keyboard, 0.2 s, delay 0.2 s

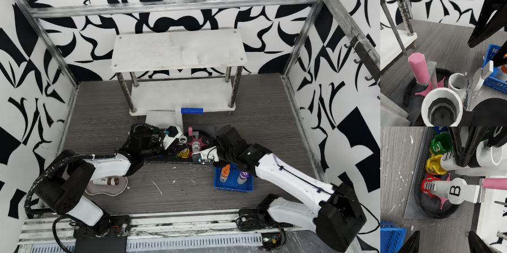R 64 789 387, -42 76 49, -19 -60 78, 60. L -46 805 419, 86 35 37, 39 1 -92, 33. Camera 933, -2 85 53, 100 2 0

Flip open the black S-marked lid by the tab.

L> d1 f6 s1 x14
